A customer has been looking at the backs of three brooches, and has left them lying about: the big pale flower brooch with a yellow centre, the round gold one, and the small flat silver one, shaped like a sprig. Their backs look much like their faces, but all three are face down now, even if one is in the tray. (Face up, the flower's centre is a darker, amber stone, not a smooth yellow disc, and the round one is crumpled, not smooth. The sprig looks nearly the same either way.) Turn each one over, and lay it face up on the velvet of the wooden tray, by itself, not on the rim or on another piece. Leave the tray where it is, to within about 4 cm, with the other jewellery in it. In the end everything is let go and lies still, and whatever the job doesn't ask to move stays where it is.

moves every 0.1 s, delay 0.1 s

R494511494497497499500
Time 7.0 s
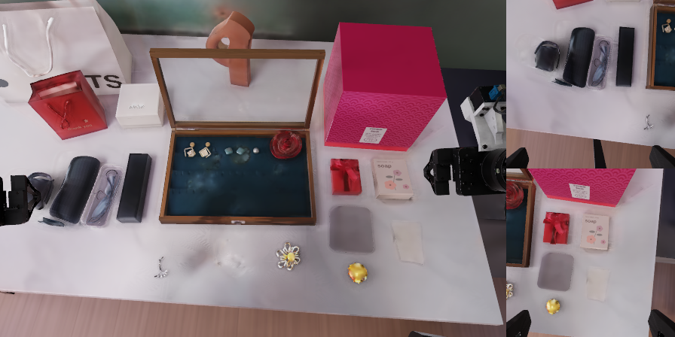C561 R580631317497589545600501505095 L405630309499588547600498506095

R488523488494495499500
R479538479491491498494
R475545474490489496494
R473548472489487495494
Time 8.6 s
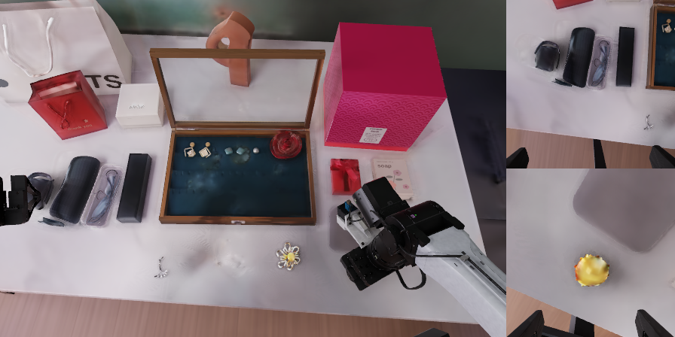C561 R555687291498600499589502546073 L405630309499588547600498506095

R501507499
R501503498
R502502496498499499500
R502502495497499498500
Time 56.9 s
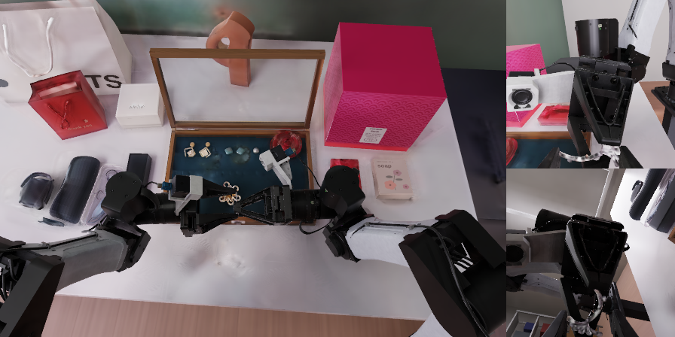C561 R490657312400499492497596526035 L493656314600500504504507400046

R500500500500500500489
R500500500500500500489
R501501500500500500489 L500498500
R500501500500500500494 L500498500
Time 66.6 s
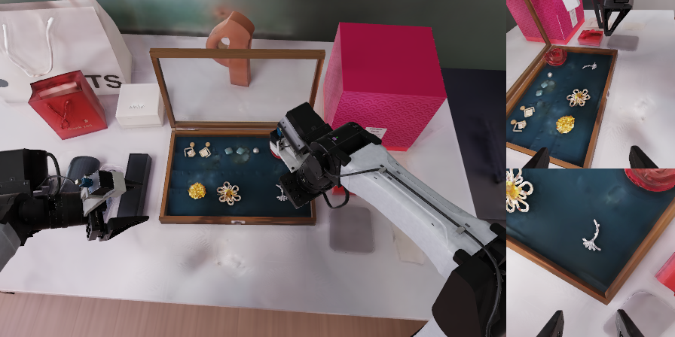C561 R522673327488598517585502553043 L451655315586544528526511404063

hold
hold
hold
hold
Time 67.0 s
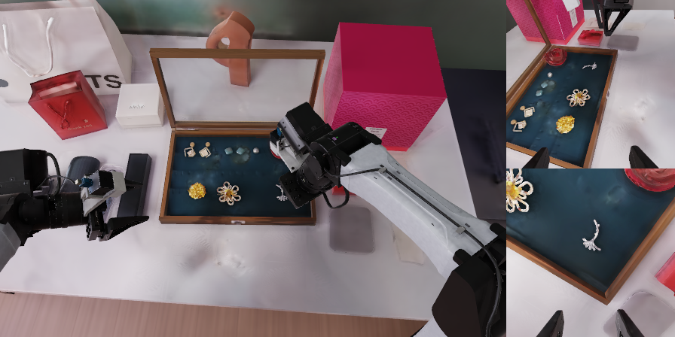C561 R522673327488598517585502553043 L451655315586544528526511404063

hold
hold
hold
hold
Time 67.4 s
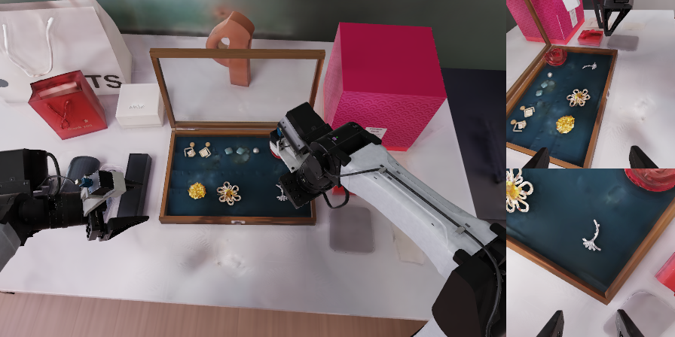C561 R522673327488598517585502553043 L451655315586544528526511404063

done
